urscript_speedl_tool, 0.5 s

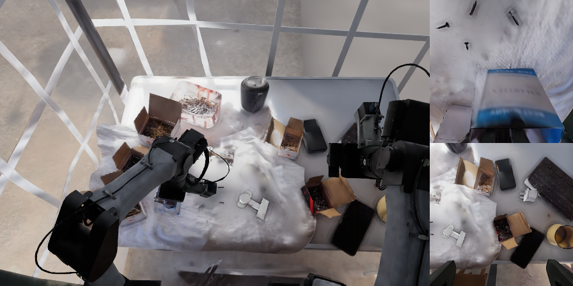R 288 600 272, 3 89 45, 100 -1 -4, 92. L -134 824 278, -18 98 -1, -10 -2 -100, 14. Camera 903, -2 88 47, 100 2 0

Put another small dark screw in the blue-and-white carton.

speedl(in_tool([0.000, 0.000, 0.000, 0.00, 0.00, 0.00]), a=5) # right
rq_move(0) # right
speedl(in_tool([0.081, -0.034, -0.109, 0.04, 0.14, 0.34]), a=5) # left
rq_move(185) # left
